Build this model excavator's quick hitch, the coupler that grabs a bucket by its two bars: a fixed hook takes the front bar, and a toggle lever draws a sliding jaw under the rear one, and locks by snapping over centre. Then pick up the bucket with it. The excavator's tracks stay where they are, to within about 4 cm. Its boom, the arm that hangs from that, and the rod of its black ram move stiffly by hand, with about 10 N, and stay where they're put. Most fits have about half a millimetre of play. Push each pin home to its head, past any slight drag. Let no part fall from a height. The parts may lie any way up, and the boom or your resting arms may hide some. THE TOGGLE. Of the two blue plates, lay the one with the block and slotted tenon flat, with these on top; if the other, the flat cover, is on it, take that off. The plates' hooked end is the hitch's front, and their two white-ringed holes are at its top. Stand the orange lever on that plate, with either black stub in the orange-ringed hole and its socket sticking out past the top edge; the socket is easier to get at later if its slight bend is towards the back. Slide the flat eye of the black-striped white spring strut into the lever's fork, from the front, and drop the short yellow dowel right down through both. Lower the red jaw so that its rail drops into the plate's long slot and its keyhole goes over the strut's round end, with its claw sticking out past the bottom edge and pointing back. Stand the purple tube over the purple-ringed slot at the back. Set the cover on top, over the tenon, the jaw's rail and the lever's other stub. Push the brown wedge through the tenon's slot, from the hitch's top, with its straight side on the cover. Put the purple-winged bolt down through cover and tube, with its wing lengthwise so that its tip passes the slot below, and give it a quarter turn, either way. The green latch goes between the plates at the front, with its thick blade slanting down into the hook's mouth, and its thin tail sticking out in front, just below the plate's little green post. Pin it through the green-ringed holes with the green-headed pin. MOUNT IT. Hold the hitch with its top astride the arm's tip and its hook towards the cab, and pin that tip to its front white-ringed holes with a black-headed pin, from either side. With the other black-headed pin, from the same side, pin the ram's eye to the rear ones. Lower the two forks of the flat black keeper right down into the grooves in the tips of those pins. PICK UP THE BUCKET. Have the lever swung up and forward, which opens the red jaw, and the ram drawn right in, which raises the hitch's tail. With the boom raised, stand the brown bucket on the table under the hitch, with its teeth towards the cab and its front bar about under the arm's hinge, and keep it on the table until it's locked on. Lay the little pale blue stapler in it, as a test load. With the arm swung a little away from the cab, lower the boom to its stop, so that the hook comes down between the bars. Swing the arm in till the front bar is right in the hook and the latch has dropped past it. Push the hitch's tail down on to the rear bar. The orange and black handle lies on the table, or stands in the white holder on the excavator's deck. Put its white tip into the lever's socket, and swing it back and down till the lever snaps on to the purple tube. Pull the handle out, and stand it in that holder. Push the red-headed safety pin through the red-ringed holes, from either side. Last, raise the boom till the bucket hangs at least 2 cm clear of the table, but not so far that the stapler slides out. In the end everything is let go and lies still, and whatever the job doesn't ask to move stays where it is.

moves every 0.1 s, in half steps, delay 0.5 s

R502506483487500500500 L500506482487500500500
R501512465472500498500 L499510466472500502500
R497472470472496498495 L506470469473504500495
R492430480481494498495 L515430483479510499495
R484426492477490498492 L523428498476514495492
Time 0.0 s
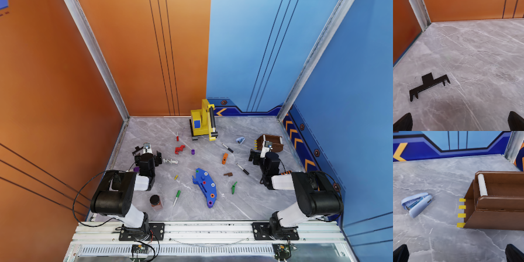C551 R594701378511537592599501487096 L431704374472538588596514525096

R478450491466486497495 L530446501468518493495
R473478478453484497492 L533476487454520494492
R471488464448482497494 L534486472448520493494
R471478446448480497492 L533472454451520492492
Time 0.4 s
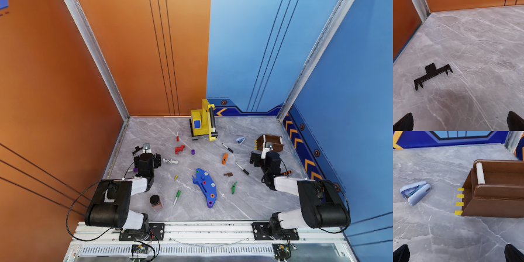C551 R594700374512545589599500487093 L431702370472546584596517523093

R471464435452480499494 L534458443453522491495
R472454420452480499492 L533450427453522491492
R473452409452480499494 L532448415453522491494
R474452392451480501492 L531446398452520490492
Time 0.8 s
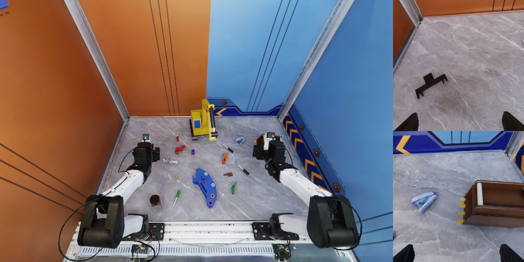C551 R592688375509554584600498491083 L435691372479556580598515514083

R478452380451480501494 L531446384452518488495
R480448375454480503492 L529440379457518488492
R482442376459482502494 L528438378461516488495
R485448388468484502500 L523442391469514490500
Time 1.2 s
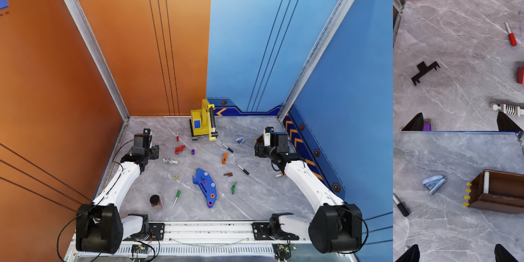C551 R589680369504570572600496499073 L439683366489571569599512503073

R485454402474486503500 L521448406476512491500
R487468425481488502500 L516464430483510494500
R490476446488490503500 L512472452489508495500
R490486464492492503500 L508482469495508497500
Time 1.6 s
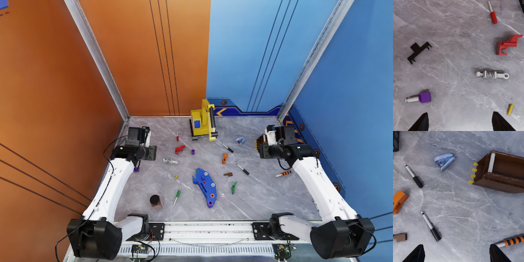C551 R587669356499582558600497507063 L443672354498583556600506495063

R492490476495494502500 L507486481498506499500
R493490483498494504500 L506486487
R494488486 L504484491
R493488488 L504484491
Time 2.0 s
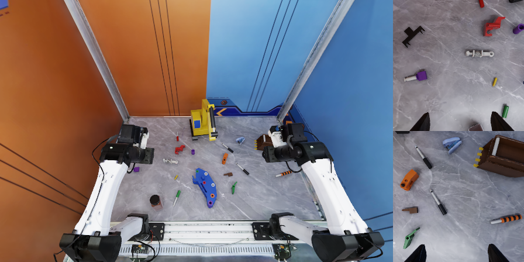C551 R586661346496586550599498511061 L445664343503588548600501491062

R493488488 L504484491
R494490490 L505486494
R496494494 L504492495
L503498499
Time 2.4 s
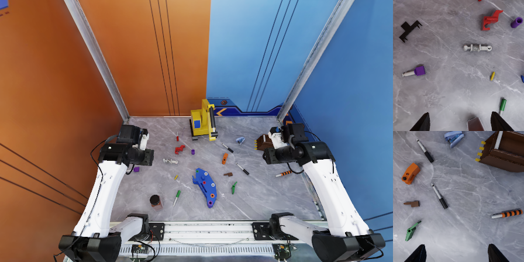C551 R586661344496588548599498512061 L445663341504589546600501490062

hold
hold
hold
hold
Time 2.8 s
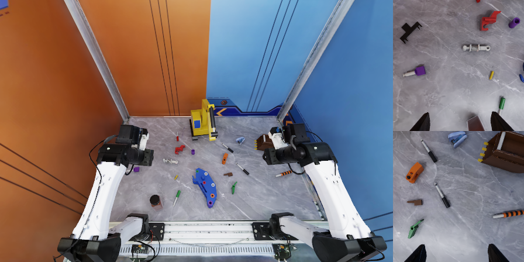C551 R585660342493587548599500515061 L446662340505588547599501489062

R498512523504500500500 L504502500495492496506
R494524546511500501500 L510504498492484494506
R493552541503500499500 L530508497485472490511
R495578529492500498500 L544514497477462487508
R496562518492500498500 L569518495475452488512
R498538514 L581520492471444491508
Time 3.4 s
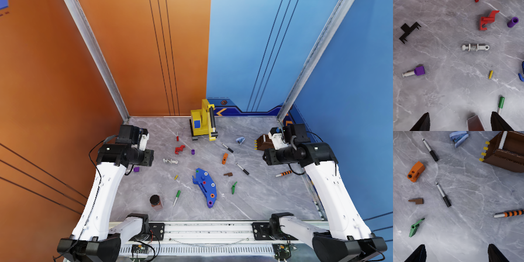C551 R584660342493588548599500515061 L446662340505588547599501488063

R498516514 L602522487474444494512
R497512512 L609524486477444498508
R498514508 L612536485480446499510
R499514506 L611544487483448498506
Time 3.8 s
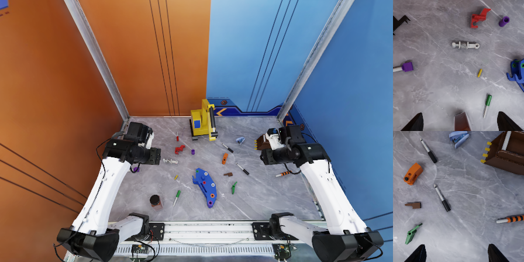C551 R584666345493588547599500515061 L454662340507591541600495494077

R500514504 L605562490483448498500
R501510503 L602574496482452496500
R501506503 L596588499482452496500
L596596499482454496500
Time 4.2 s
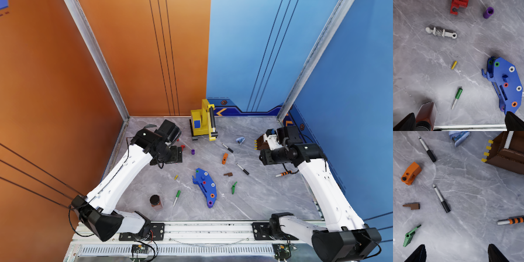C551 R584668346493588547599500516061 L475664338506595529599491509091

L592600489481456498500
L589600481480460499500
L569590476484466501500
L553578477485472504500
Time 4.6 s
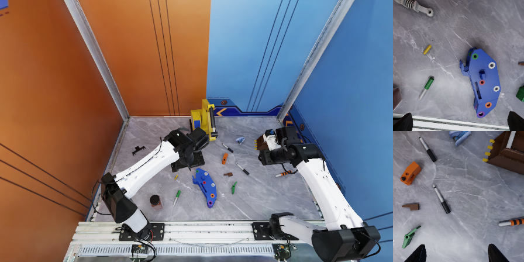C551 R583669347492588547599500516061 L495674336502598520596492526095

L529556481490478506500
L513544486492484507500
L500526491495488506500
L492518494495490506500
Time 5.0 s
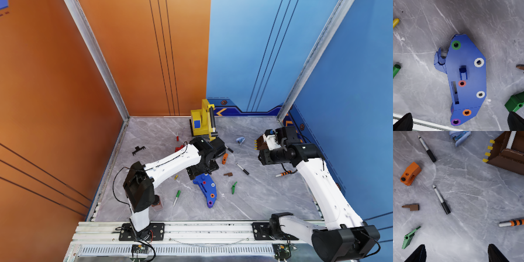C551 R583669347493588547599500516061 L511690334500599511591496541095

L487514494496492509500
L486514493496492509500
L485514495496492509500
L483516494496494509500
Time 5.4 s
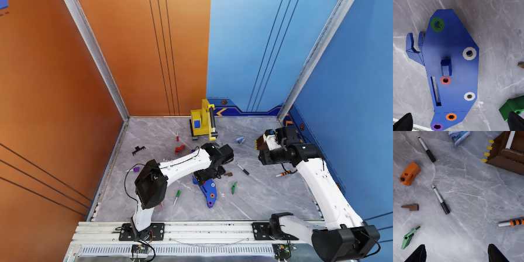C551 R584669347493588547599500516061 L518697332500600507588497547095

L483514494496494509500
L485512495496496509500
L487508496497498507500
L490506497
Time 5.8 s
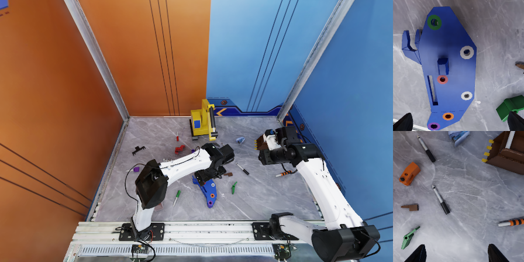C551 R584669347493588547599500515061 L519697332501600507587496548095

L494502499
L496500500
hold
hold
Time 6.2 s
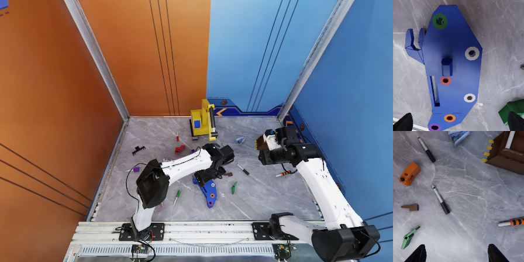C551 R584669347493588547599500515061 L518699331498600506586499550095

L504510506504500497500
L510520511505500494500
L506538512504500495500
L502548510
L503546508
L505540509
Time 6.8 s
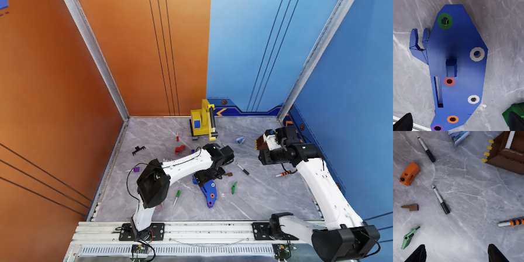C551 R584669347493588547599500515061 L517699331497600505586500550095

L508528511504502495500
L505524509502500496500
L503518508
L502514505
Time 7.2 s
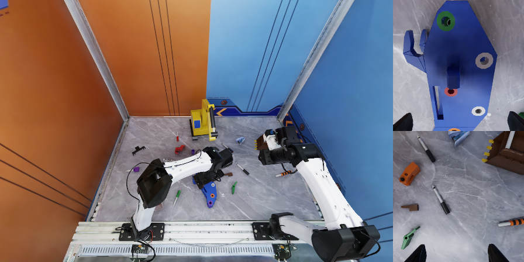C551 R584669347493588547599500515061 L516706330496600505586501550095

L504510506
L504506506
L502506505
L502506505
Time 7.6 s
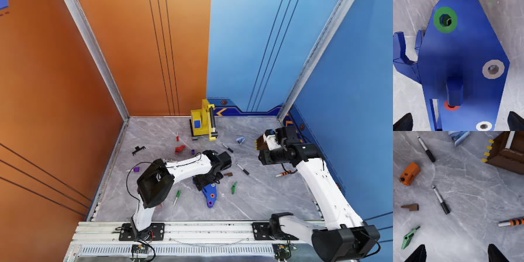C551 R584669347493588547599500515061 L516710330496600505586500550095

L502506505
L501504503
hold
hold
hold
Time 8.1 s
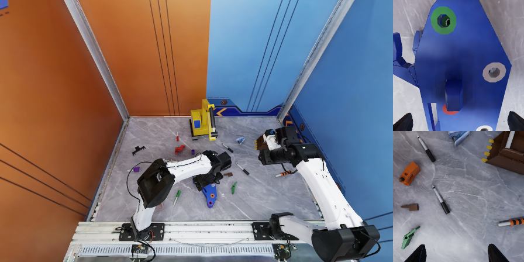C551 R584669347493588547599500515061 L516711331497600506586500551095

L499500497499502502460
L501500498500502500460
L501500498500502500460
L501500498500502500460
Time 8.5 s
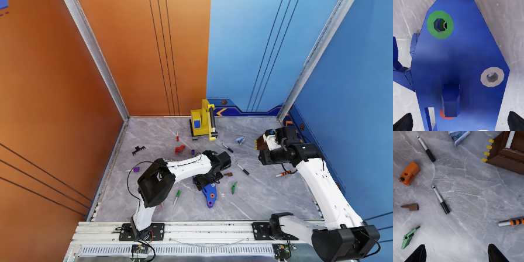C551 R584669347493588547599500515061 L516711331497600506586500551095

L501500498500502500460
L501500498500502500460
L500498496495502497490
L502496492489502495490
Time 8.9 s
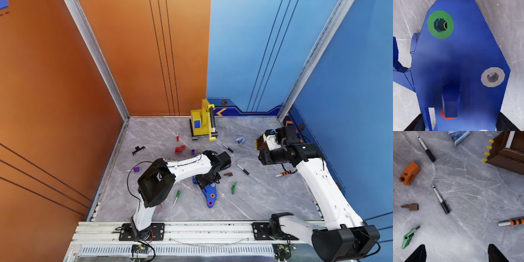C551 R584669347493588547599500515061 L516711331497600506586500551071

L498492495487500496490
L495488497486498498490
L495478497489498499490
L495468496493498501490
L497460496
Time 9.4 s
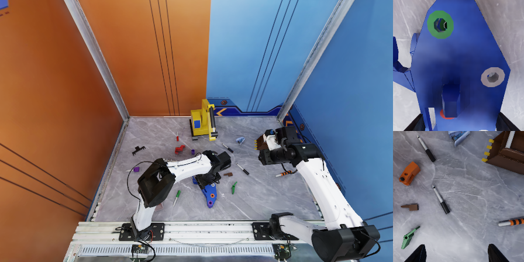C551 R584669347493588547599500515061 L516711331497600506586500551071

L501452498
L504454502500498496490
L507456503501498494490
L507462503501498494490
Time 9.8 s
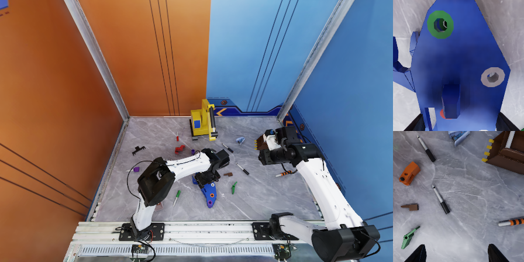C551 R584669347493588547599500515061 L516711331498600500586501551071

L507466503503498495490
L507470503503498495490
L507472503503498493490
L507472503503498493490
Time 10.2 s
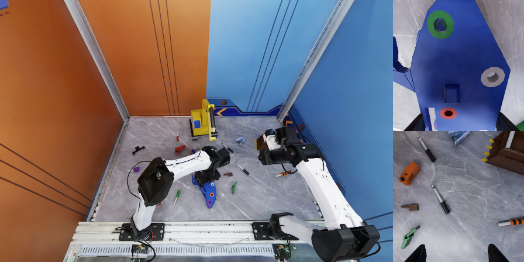C551 R584669347493588547599500515061 L515708331497600499586503550071

L509472504503498493490
L507472503503498495490
L507476503503498495490
L504482502
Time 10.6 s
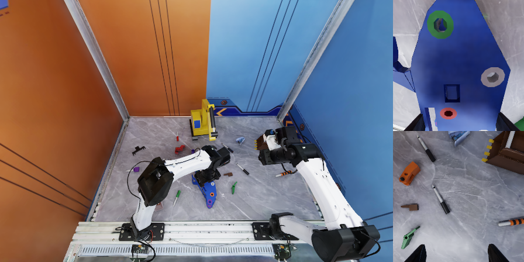C551 R584669347493588547599500515061 L515707331497600499586503550071

L502490501
hold
hold
hold
hold
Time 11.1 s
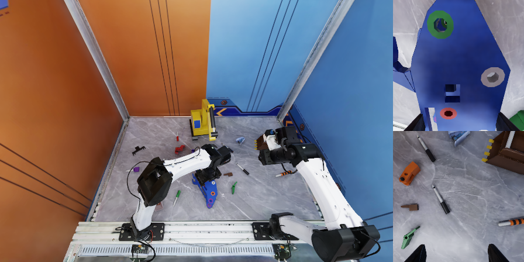C551 R584669347493588547599500515061 L516704331499600500586501550071

L495488497499498502490
L488472492496498505490
L467456477499494502490
L448448461501490498490
L412458442501484498490
L389476431497482501490
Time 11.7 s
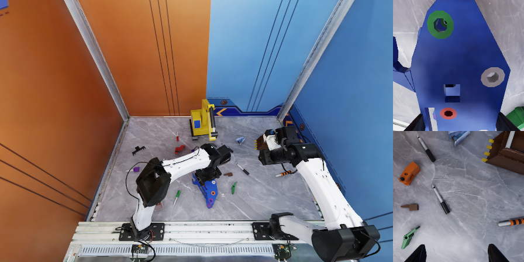C551 R584669347493588547599500515061 L516703331500600500586500550071

L381508456496472503490
L387530486496464503490
L391548528496452503490
L394558554499444502490
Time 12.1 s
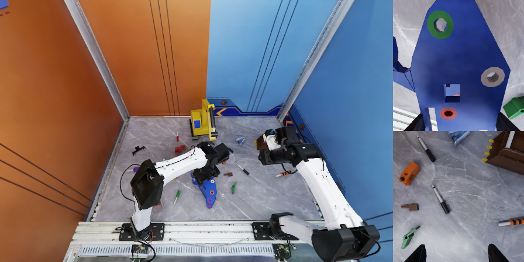C551 R584669347493588547599500515061 L513695328502600501585497553071

L389562564500438500490
L386562563500436500490
L381560549501436498490
L382560539503438499490
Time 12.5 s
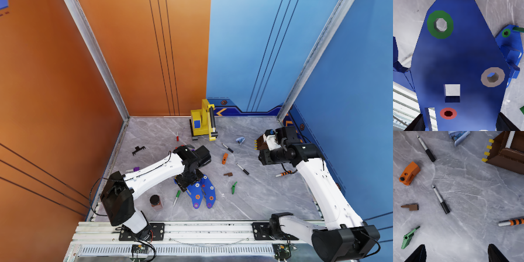C551 R584669347493588547599500515061 L493692322502600501575498566071

L379560522503438499490
L379560511503438499490
L389562504503444499490
L402566502505448498490
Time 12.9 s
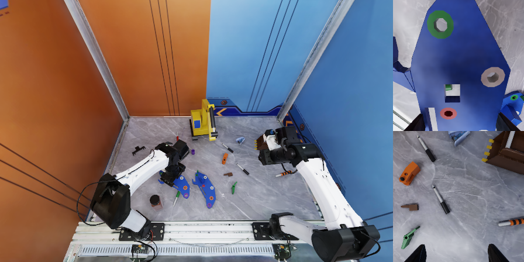C551 R584669347493588547599500515061 L473700332501600501547499588071

L443570495502470501490
L475572488497486501490
L498558490
L502550487493500501490
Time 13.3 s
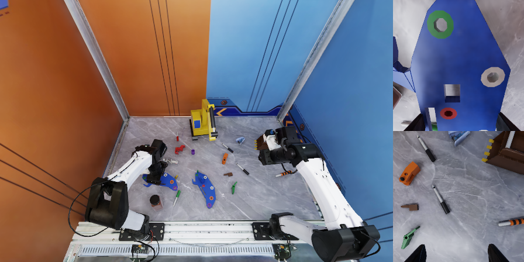C551 R584669347493588547599500515061 L451708335501600502511498599071

L501536489493500501490
L501530489493500501490
L502526487493502501490
L502526486493502501490
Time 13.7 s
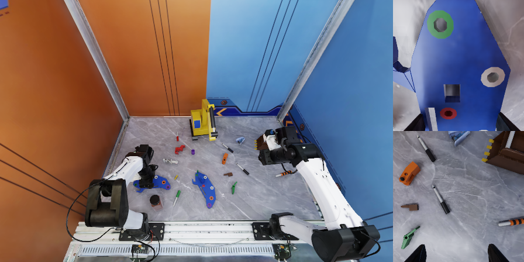C551 R584669347493588547599500515061 L441716334501600503492497600071

L502526483491502500490
L502526483491502500490
L501520485493502501490
L502510492
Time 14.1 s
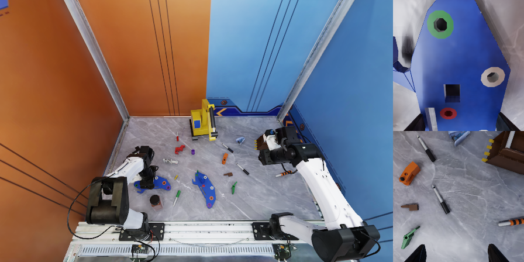C551 R584669347493588547599500515061 L441718335501600503492497600071

hold
hold
hold
hold
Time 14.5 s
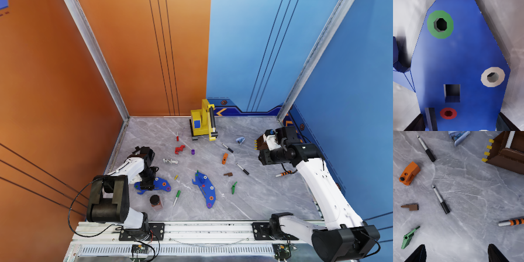C551 R584669347493588547599500515061 L441720333501600501492499600071

hold
L500502500499500497526
L500502500499500497526
L500500500500500500523
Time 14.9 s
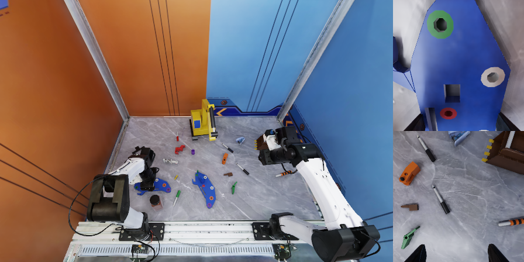C551 R584669347493588547599500515061 L441721333500600500492500600071

hold
hold
hold
R496502505496504503500 L498482481491500500500
R492504507495508506500 L497464465484500501500
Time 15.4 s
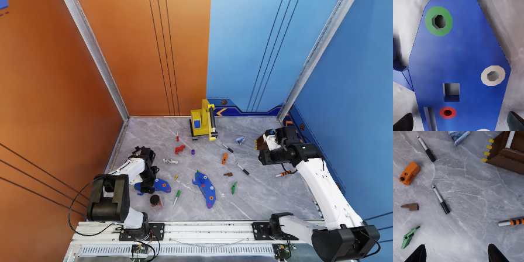C551 R584669347493588547599500515061 L441721333501600501492500600095

R481510522489516510494 L499434488496522500500
R468508534485520513494 L501406525513544500500
R450514554481526516495 L505402545526570501500
R438520564480530515500 L508410544527586504500
R429532566476534513500 L509422531523594507500
R424542566473536509500 L511422532524600509500
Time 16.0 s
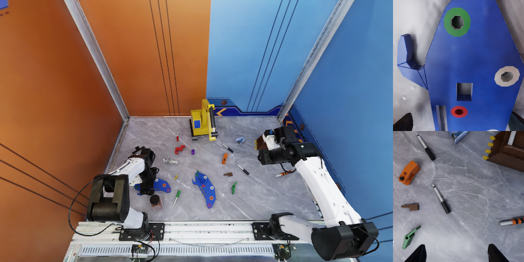C551 R583671347493589544599501514060 L441720330501600496493505600095

R420552559472540507495 L513418533529602514500
R417562553473540505495 L514412536532604516500
R416570542473538500494 L514410531533604518500
R416576535475536497500 L513408533534604521500
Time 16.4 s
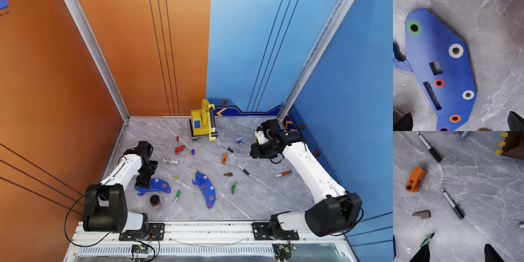C551 R574676356491594533600508504054 L442707336501600507522493597095

R428570525480530495500 L515406529534602525500
R440562518483526494500 L516404527535602528500
R464540510489518495500 L516402523536596531500
R478522509494512495500 L512402521538590532500
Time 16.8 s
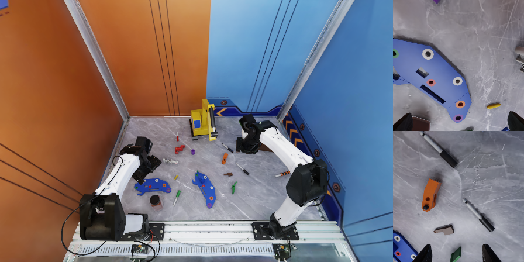C551 R559688366492598519599510488049 L443697339502599517565486575095

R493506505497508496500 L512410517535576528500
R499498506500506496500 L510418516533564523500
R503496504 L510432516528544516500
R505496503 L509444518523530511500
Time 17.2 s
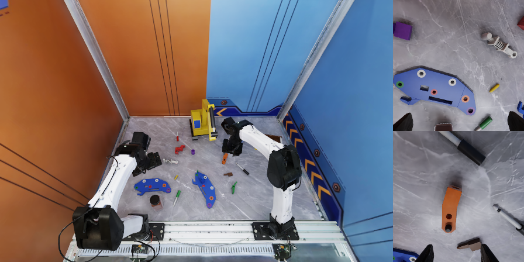C551 R546701370496600507597506476047 L445686342503596529593487535095

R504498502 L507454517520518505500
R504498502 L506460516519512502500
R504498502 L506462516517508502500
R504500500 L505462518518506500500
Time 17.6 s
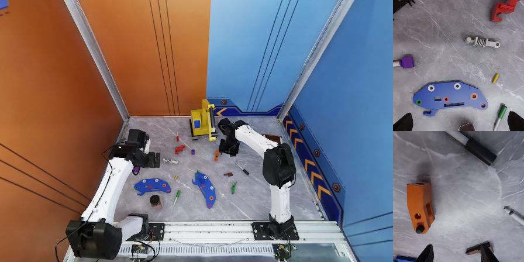C551 R544703371496600506596506472047 L446677343504592538600496499095

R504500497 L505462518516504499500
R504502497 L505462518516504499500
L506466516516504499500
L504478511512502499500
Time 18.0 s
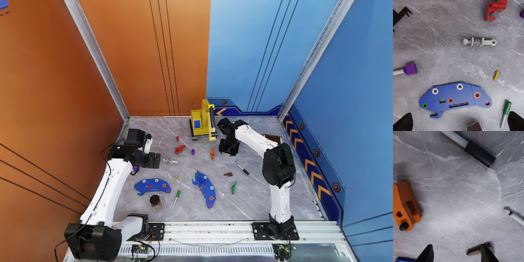C551 R544703371497600507596505471047 L446675343505592540600499490095

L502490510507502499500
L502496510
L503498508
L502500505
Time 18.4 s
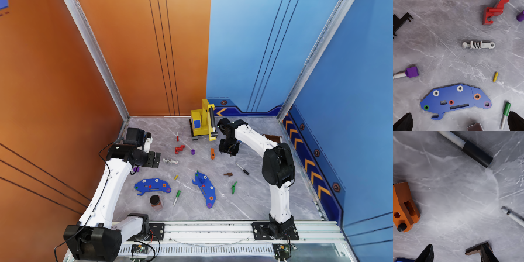C551 R544703371498600507596504471047 L446673343505590543599499489095

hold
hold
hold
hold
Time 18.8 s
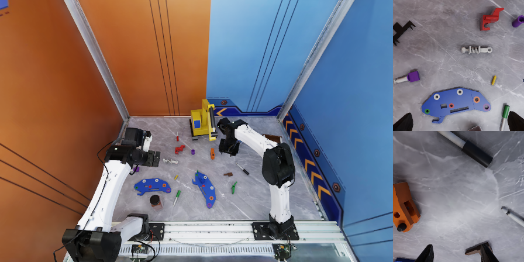C551 R544703371498600507596504471047 L446671344506589546599499488095

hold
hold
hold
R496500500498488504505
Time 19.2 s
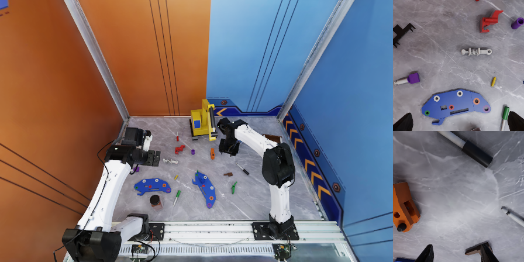C551 R544703371498600507596504471047 L447670345506588547599499488095

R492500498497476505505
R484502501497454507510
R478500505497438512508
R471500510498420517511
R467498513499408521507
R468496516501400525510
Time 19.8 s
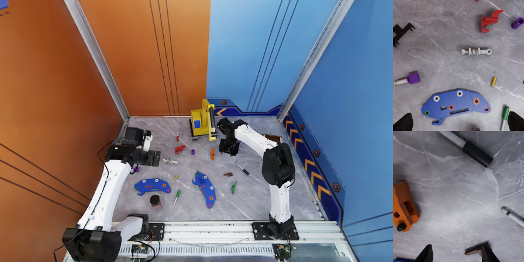C551 R544703371498600507596504472048 L447671345506588546599499487095

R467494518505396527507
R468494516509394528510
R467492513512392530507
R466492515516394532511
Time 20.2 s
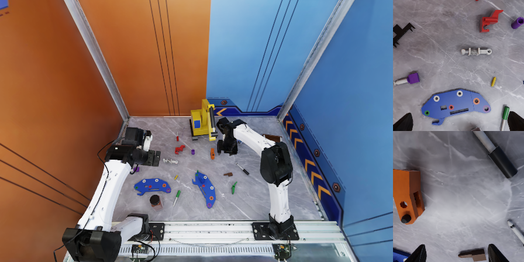C551 R541704372493600504600507501063 L447671345506588546599499487095

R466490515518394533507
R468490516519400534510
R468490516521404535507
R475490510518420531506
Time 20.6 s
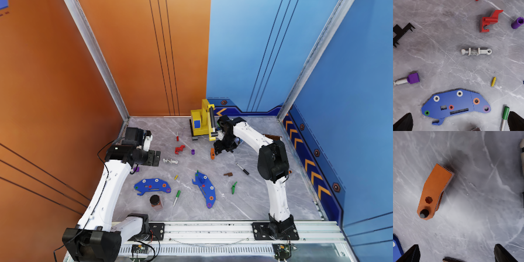C551 R538705376483598500587515547075 L447671345506588546599499487095

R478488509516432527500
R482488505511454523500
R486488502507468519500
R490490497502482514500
